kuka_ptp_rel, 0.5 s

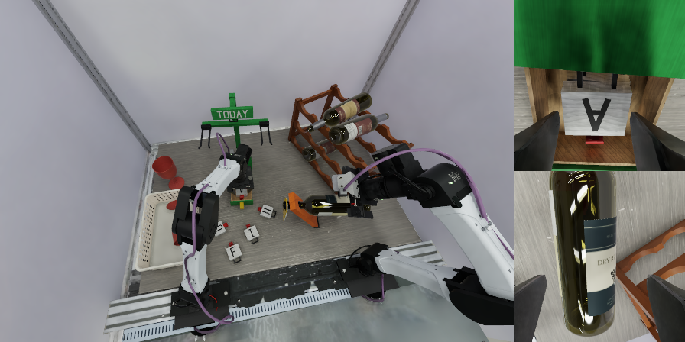R joints 20 61 80 -80 -19 -59, 186 -210 263, 32 47 -82, 95 -18 26, 87. L joints -27 121 94 -50 -6 -25, 382 115 40, 25 -1 -97, -2 -100 0, 59. Camera -27 107 824, 53 -8 -84, -17 -99 -1

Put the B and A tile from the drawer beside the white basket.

R: GRIP(88.0)
L: PTP_REL {A1 0.00, A2 -1.00, A3 5.73, A4 -7.42, A5 0.14, A6 -0.05}
L: GRIP(38.5)
